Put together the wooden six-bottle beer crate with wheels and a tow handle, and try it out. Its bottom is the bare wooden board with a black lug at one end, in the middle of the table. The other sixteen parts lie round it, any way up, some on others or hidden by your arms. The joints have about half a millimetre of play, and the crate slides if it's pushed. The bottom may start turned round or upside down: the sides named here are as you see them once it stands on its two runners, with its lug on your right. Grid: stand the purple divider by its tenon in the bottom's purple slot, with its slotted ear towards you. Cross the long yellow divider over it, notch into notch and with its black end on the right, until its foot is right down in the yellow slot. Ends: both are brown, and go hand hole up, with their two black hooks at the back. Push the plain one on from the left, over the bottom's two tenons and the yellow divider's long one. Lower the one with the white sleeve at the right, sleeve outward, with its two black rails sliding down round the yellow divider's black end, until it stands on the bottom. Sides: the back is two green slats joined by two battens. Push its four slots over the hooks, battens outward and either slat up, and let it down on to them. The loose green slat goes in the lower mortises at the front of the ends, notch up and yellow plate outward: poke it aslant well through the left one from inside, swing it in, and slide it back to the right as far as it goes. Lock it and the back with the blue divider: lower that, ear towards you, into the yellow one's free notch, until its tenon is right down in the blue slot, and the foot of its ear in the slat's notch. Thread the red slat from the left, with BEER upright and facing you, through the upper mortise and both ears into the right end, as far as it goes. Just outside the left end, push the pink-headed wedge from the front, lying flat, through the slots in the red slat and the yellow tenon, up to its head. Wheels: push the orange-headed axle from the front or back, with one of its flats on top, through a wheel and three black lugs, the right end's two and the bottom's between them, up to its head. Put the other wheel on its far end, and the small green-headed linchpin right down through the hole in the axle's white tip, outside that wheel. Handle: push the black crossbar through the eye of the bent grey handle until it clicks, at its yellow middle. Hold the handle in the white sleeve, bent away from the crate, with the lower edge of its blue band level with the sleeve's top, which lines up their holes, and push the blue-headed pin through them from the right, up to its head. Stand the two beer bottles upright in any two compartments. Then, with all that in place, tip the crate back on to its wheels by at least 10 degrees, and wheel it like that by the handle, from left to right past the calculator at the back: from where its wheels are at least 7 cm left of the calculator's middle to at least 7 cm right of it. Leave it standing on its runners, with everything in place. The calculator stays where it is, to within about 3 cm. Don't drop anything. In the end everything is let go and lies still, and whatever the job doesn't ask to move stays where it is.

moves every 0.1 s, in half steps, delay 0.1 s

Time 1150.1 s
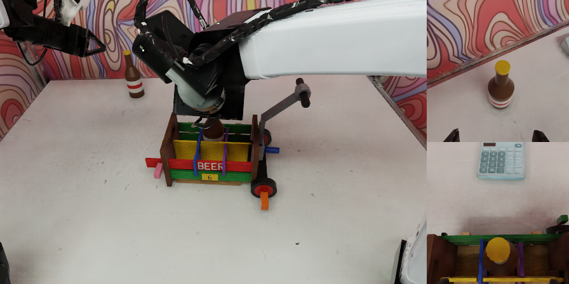C543 R498577364504566575599505490068 L424573426542556571587498450053

L549548559
L553540556
L544528551506502501500
L533516547509502501500
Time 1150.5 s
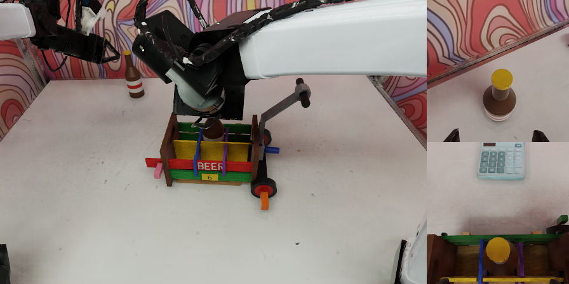C543 R498577364504566575599505490068 L430583434542559569586497450053

L527510541509500501500
L525506533507500500500
L524506526
L525504524506502501500
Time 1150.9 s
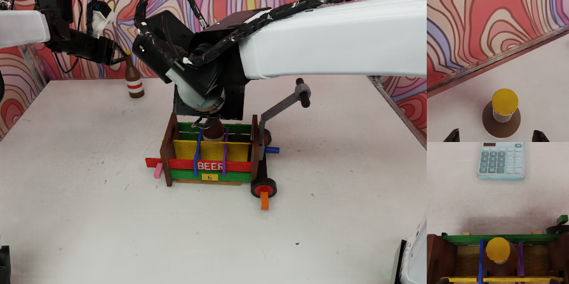C543 R498577364504566575599505490068 L432586440542558570587498450053

L523504520506502501500
L521506519
L520504514
L520502517
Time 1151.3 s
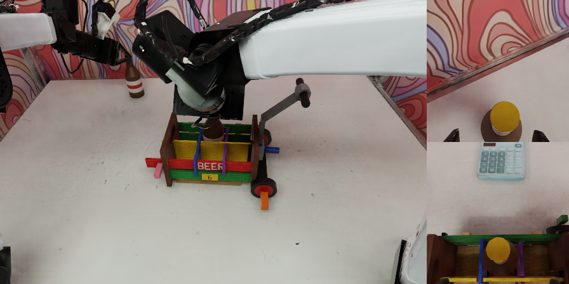C543 R498577364504566575599505490068 L434588442542557571587498450053

L520504517
L520502517
L519502511
L518500506
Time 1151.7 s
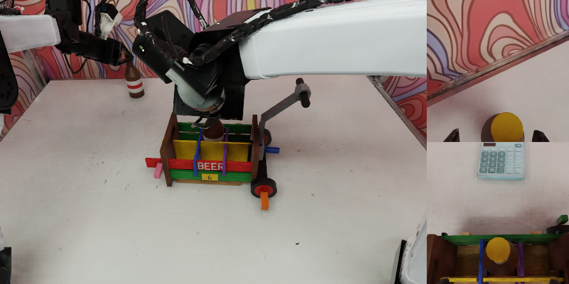C543 R498577364504566575599505490068 L434589444541557571587499450053

L516498505
L516496505
L516496505
L514498504
L508498502
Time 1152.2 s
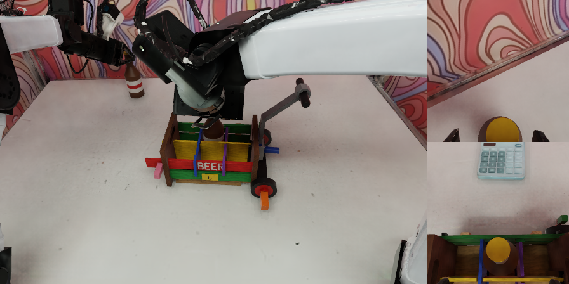C543 R498577364504566575599505490068 L436589444542557571586499450053

hold
hold
hold
L498504499
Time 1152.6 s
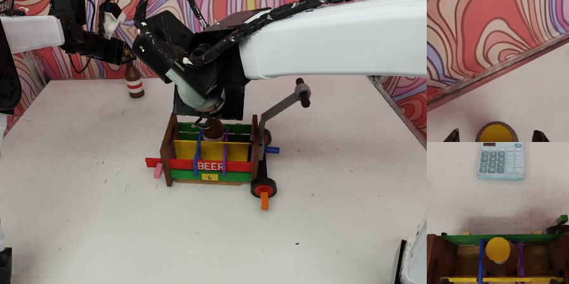C543 R498577364504566575599505490068 L437588445542556572586500449053

L498504499
L498504499
L498504499
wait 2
L498502499498500499460
L500502500498500499460
L501502498498500499465
L501502498498500499480
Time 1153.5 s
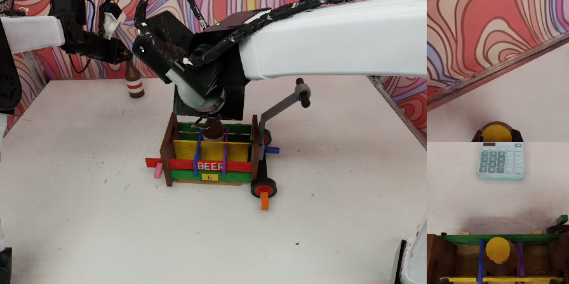C543 R498577364504566575599505490068 L437588445542556572586500449020

L501502498498500499480
L501502498498500499480
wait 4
L500474500
L500444500
L493416496504498500490
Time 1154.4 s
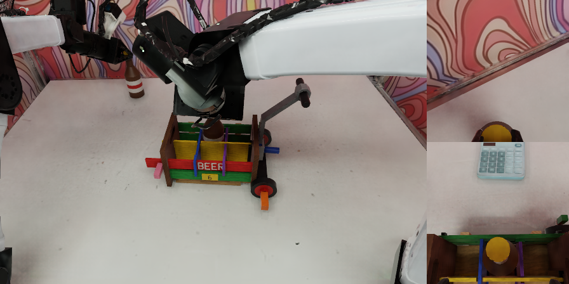C543 R498577364504566575599505490068 L437588445542557571586498450020

L485394494513496501490
L478384490517494503490
L480386491517494503490
L477352489527494502490
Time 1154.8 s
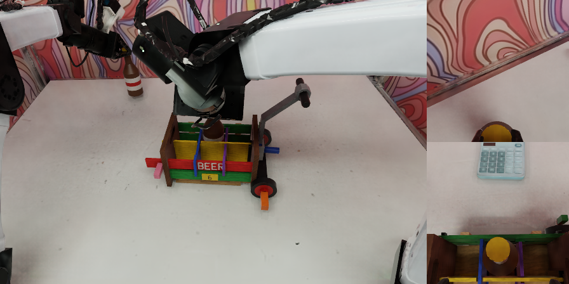C543 R498577364504566575599505490068 L436585444542559569587496451020

L477356491529494503490
L473340487533494503490
L472332484533492503490
L476356486531494502490
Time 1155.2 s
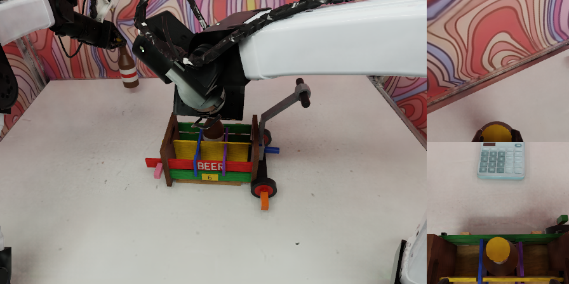C543 R498577364504566575599505490068 L435576443540557572588498453020

L479370488529494503490
L480362483529494503490
L476350477531492502490
L478358478530492501490
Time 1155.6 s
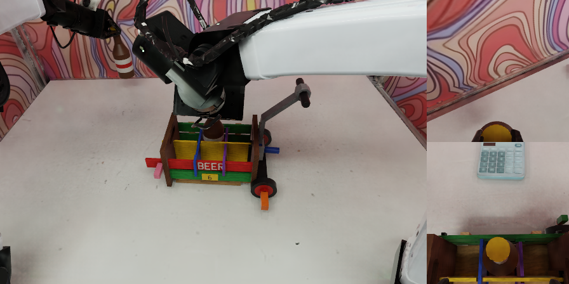C543 R498577364504566575599505490068 L433569442538554575589500454020

L474338473534492501490
L479360476531494502490
L482380480528494504490
L481374473529492503490
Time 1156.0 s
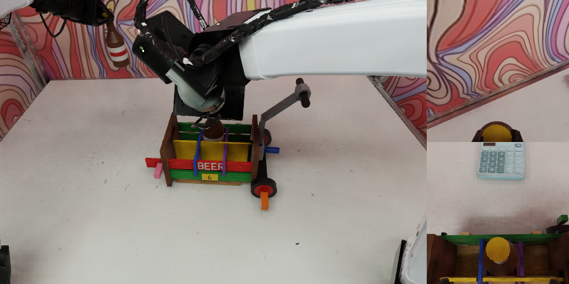C543 R498577364504566575599505490068 L431559440536550579590503457020

L479358465530492504490
L478336455533490503490
L479352460531492502490
L482374467529494503490
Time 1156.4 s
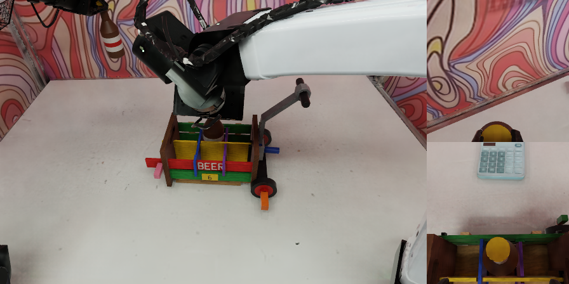C543 R498577364504566575599505490068 L430550437534546582591505460020

L480376463529492503490
L480368456530490501490
L478348443534488501490
L481360449531492502490
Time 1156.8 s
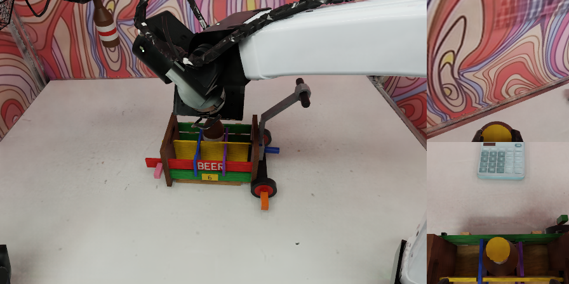C543 R498577364504566575599505490068 L429542434532542585592507462020

L483380458529494503490
L486388457527494502490
L485380447527492502490
L486358432531490502490
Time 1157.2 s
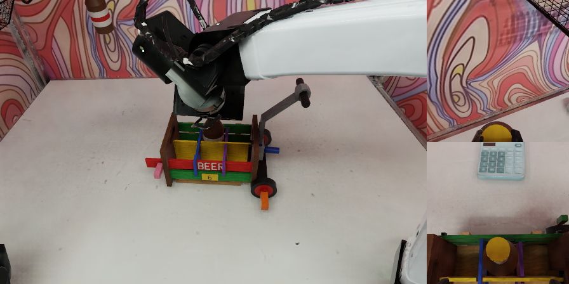C543 R498577364504566575599505490068 L428533431530537588593508465020

L488366437531492502490
L491384448529494503490
L493394445527494502490
L494394439526492499490
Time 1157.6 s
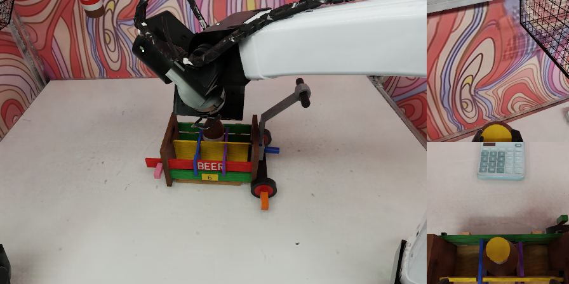C543 R498577364504566575599505490068 L427522425528531591594510468020

L493378424529490498490
L493376429531492499490
L493370420532492500490
L498380416531492499490
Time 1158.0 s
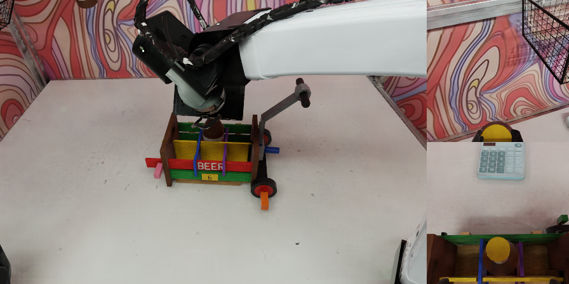C543 R498577364504566575599505490068 L426514418525527593595510472020

L501384410529492498490
L502398425526494499490
L503400419527494497490
L507406412525494496490
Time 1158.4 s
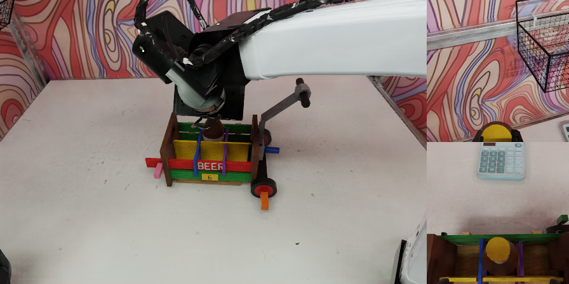C543 R498577364504566575599505490068 L427504410523520595596511475020

L510404399526492495490
L507406412527494497490
L516420410525496494490
L526440408521498491490
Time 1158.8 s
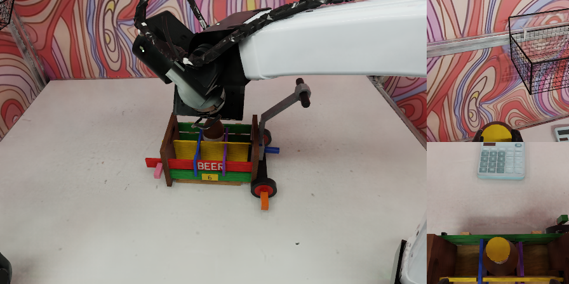C543 R498577364504566575599505490068 L429498400522515596597509476020

L537454404518500489490
L526446423520498493490
L525456438518500492490
L531480451513500494490
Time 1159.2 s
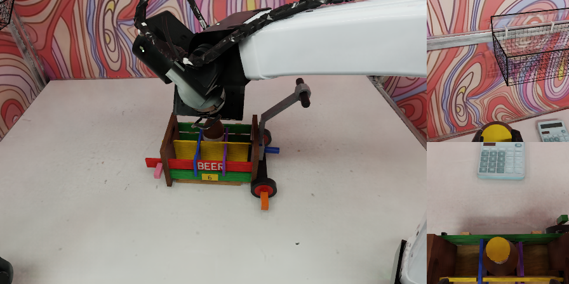C543 R498577364504566575599505490068 L437498390525515596596506474020

L545508454506504494490
L535496460508504493490
L529492466510502494490
L527490469510502494490
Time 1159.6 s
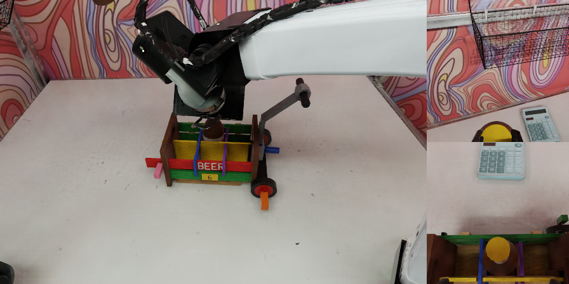C543 R498577364504566575599505490068 L446506386530522593595502469020

L535500472509504496490
L531490474512504495490
L529494478512504495490
L528494479512504495490
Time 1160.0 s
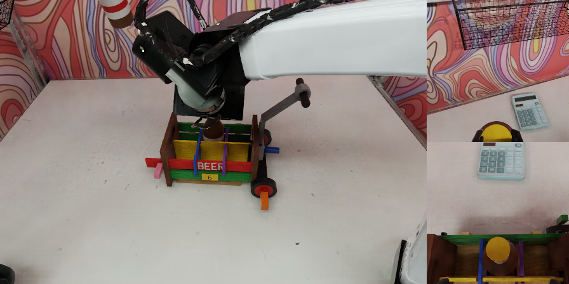C543 R498577364504566575599505490068 L453516385533529590594501465020

L536502477509506496490
L526488478512504495490
L525492480510504494490
L529498482509506496490
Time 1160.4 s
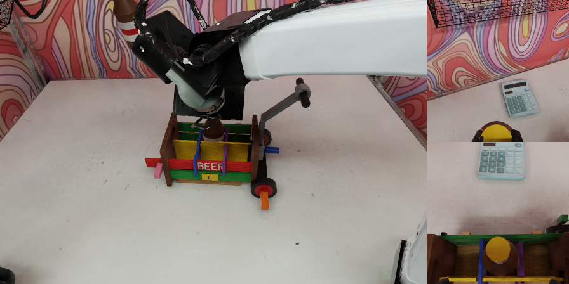C543 R498577364504566575599505490068 L460525383537535586592499460020

L538512483506508497490
L530502485508506498490
L529506487508504498490
L532512489507504500490
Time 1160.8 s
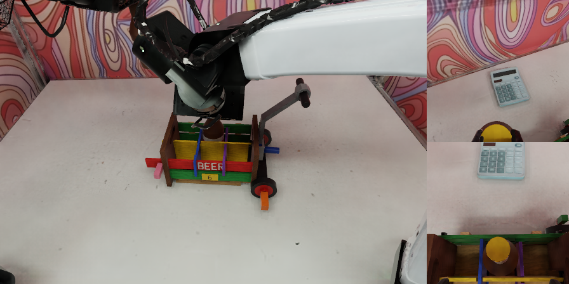C543 R498577364504566575599505490068 L466533381541541582590498456020

L540530486503506499490
L531518490505506499490
R511498490501502503500 L530522492504506500490
R523496481 L533524491504506500490
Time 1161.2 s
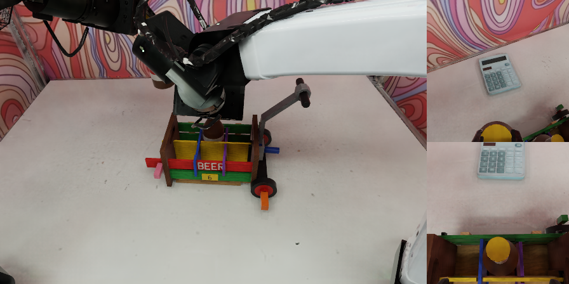C543 R498577364504566575599505490068 L472542378543547577588498452020

R532492472500502504500 L541530489502508501490
R546482464502504508500 L539532488502508501490
R558478455503506511500 L533528491502506501490
R555482458502506508500 L522512494505504499490
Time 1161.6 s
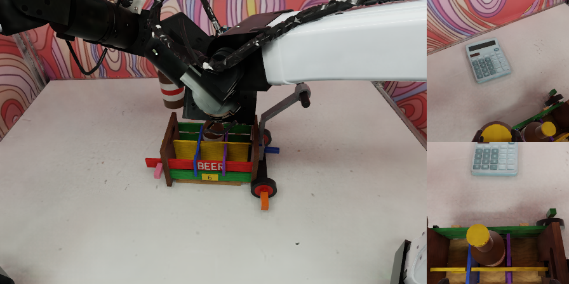C543 R504576360503566575599507490068 L478552376546554571585498447020

R546484464500506507500 L518504497508502498490
R540490470500506504500 L516502496508502498490
R531502479 L519506495507502500490
R520504486 L519508495507504500490
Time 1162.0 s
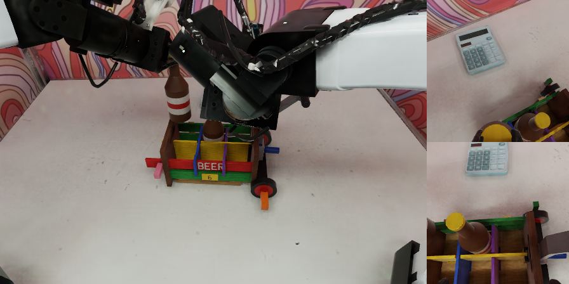C543 R511573354501565576598513488068 L481558374546557568583498445020

R509504496 L513500501508502498490
R506506497 L508502502508500498490
R507506500 L506508501508500498490
R507506500 L504506500508500498490
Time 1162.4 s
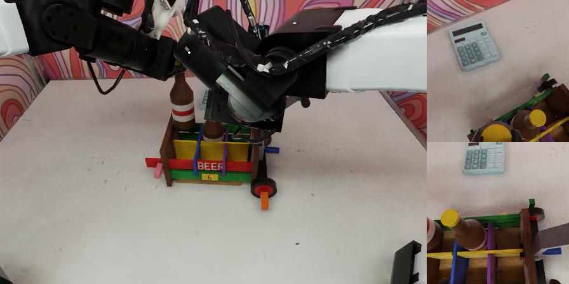C543 R512573353501565576598513488068 L484562373547559566582498443020

R505504499 L503492502511500497490
R504504500 L503486506513500494490
R503502502 L503486506513500494490
L503492506513500494490
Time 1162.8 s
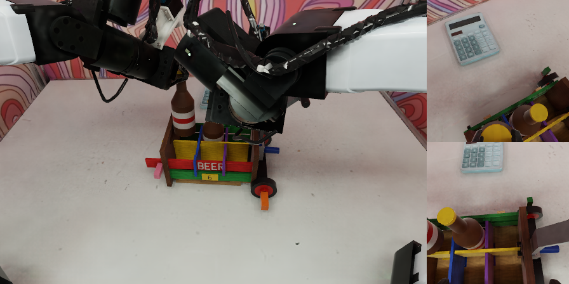C543 R512573353502566575598513487068 L484565372546561565582498443020

L503490506513500494490
L503484506513500494490
L503478506513500494490
L503472506513500494490
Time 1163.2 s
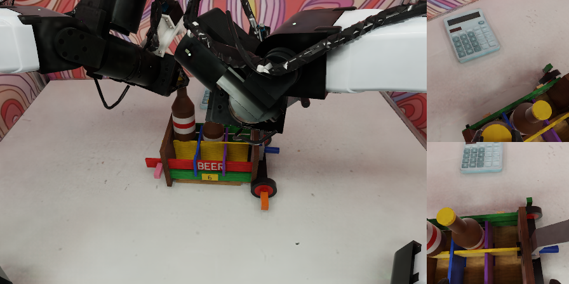C543 R513573353502566575598512487068 L484568372546561565582498443020

L501474505513500494490
L501474505512500495490
L501474505512500495490
L500474504512500495490
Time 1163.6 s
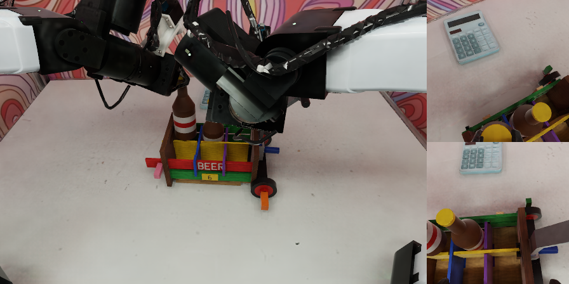C543 R513573353502566575598512487068 L484568373547560565582498443020

L501478503511498497490
L497480501508500498490
L498480499505500499490
L497482498
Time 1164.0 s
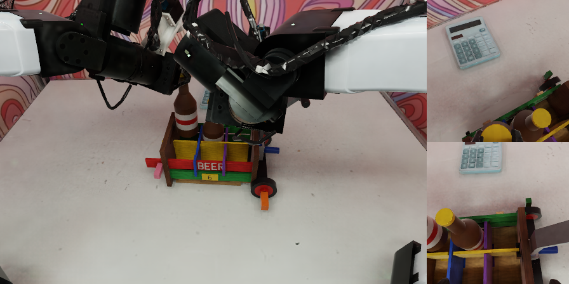C543 R513573353502566575598512487068 L485567373547557567583498444020

L498490499
L498496499
hold
hold
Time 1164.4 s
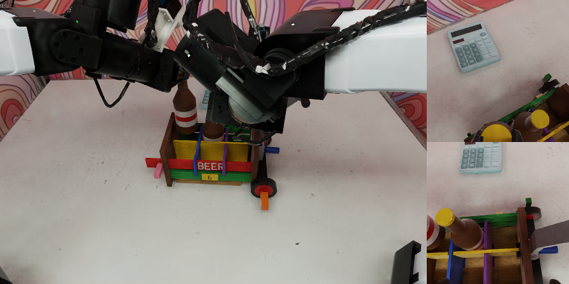C543 R513573353502566575598512487068 L484565373548556568582499443020

L496508502
L495514504
L496520502
L500526500
L500526500
L499524502
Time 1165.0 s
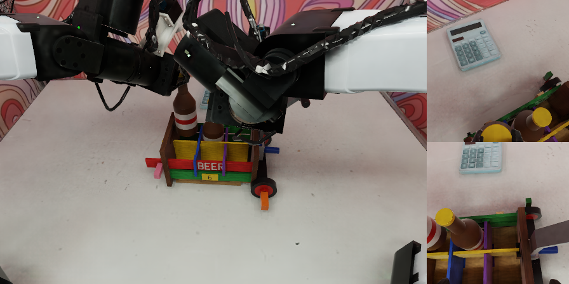C543 R513573353502566575598512487068 L484567373547556568582499443020

L501522503
L501522503
L501518503
L501514503
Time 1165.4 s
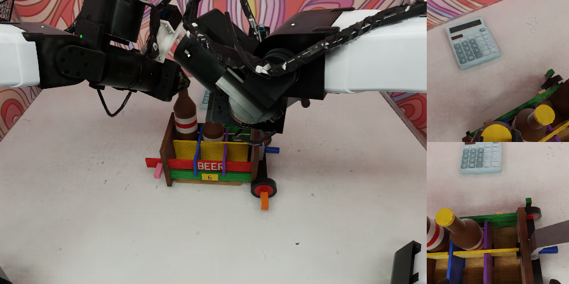C543 R513573353502566575598512487068 L484569373548556568582499443020

L501510503
L499510502
L499512502
L500512500
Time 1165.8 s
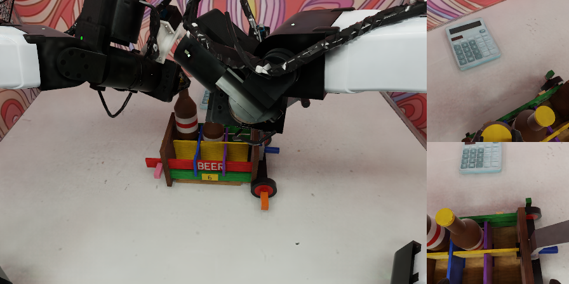C543 R513573353502566575598512487068 L484569373548555568582499443020

L499510502
L499508502
L499506502
L500506500
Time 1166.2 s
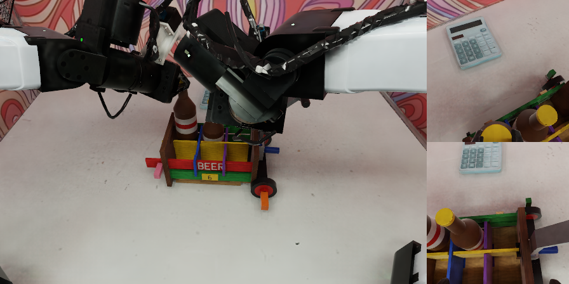C543 R513573353502566575598512487068 L484570373547555568582499443020

L502506501
L503506499
L503506499
L502506501
L502506501
L500504500
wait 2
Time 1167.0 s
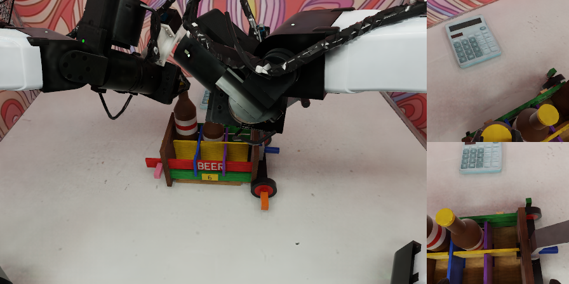C543 R513573353502566575598512487068 L484571373547556568582499443020

hold
L501516498
L504532498
L504530498
L505528499
L507520500
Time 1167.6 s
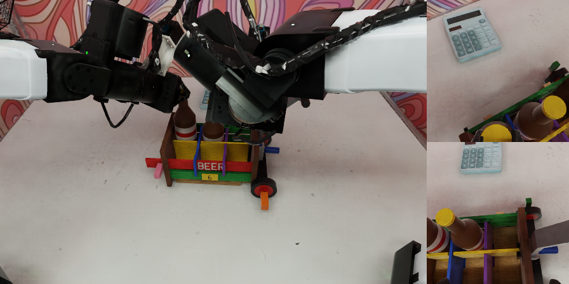C543 R513573353502566575598512487068 L484576373547557567582499443020

L507522500
L507518500
L506514501
L506512501
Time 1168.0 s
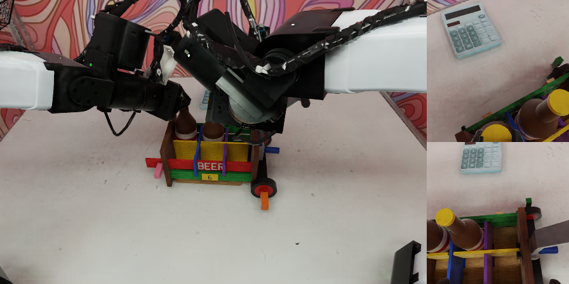C543 R513573353502566575598512487068 L484580373547557567582499443020

L506512501
L506512501
L506514501
L506508501
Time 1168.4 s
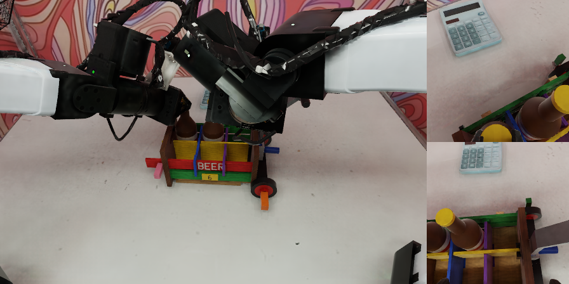C543 R513573353502566575598512487068 L484582373547557568582499443020

L505504499
L504504498
L504504498
L504504498
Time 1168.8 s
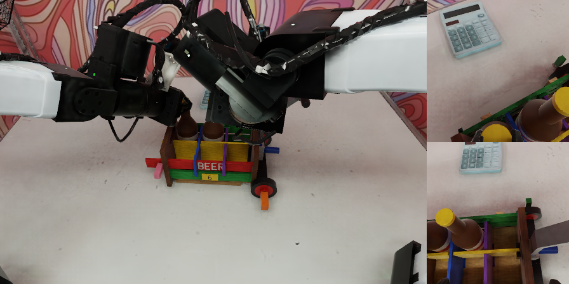C543 R513573353502566575598512487068 L484583373548555568582499443020

L505504496
L502504497
L501504498
L501504498
L501504498
L501504498
L501504498
L501504498
L501504498
hold
L499504497
L498504499500502500540
L499504497500502500540
L498504499500500500540
L497500501500500500511
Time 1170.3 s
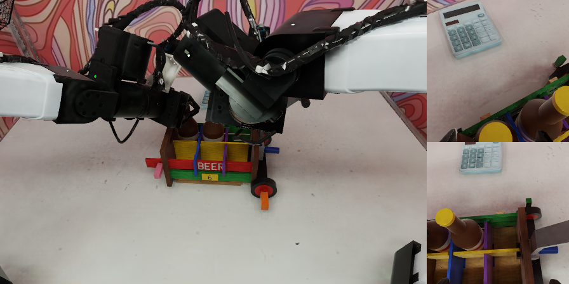C543 R513573353502566575598512487068 L484583373547555568582499443060

L499498502500500500505
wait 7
L493486489
L485474475
L476464465
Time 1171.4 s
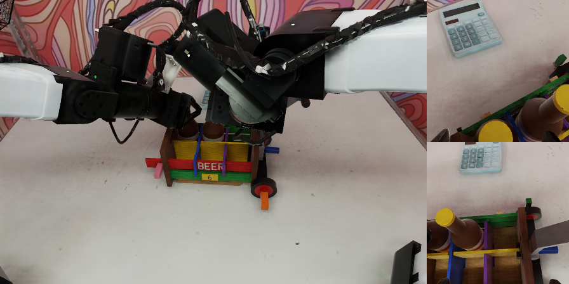C543 R513573353502566575598512487068 L484584373547556568582499443068

L470456460
L477470468
L485492478
L490508485
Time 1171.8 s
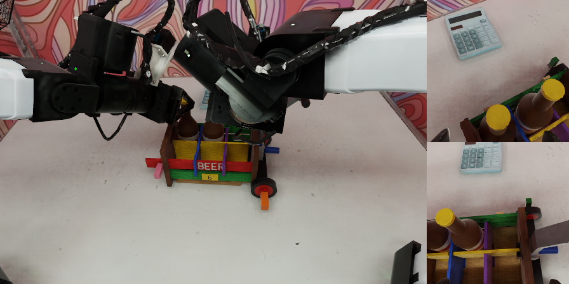C543 R513573353502566575598512487068 L481577369548554569582499443068

L493508489
L494506490
L494502490
L495500493
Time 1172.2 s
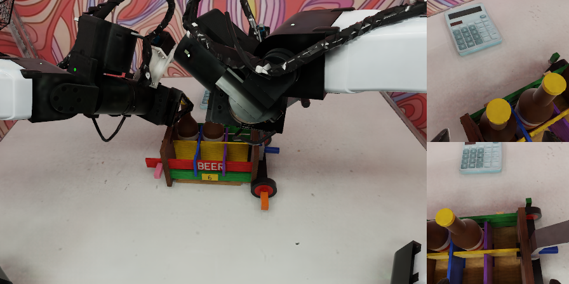C543 R513573353502566575598512487068 L481578368548555568582499443068

L496496495
L498492499
L498496499
hold
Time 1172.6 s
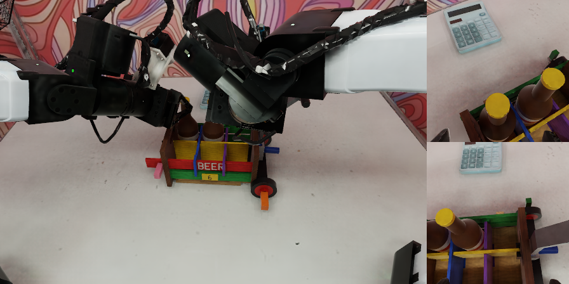C543 R513573353502566575598512487068 L480578368548556568582499443068

hold
hold
hold
hold
R509492501492498498477
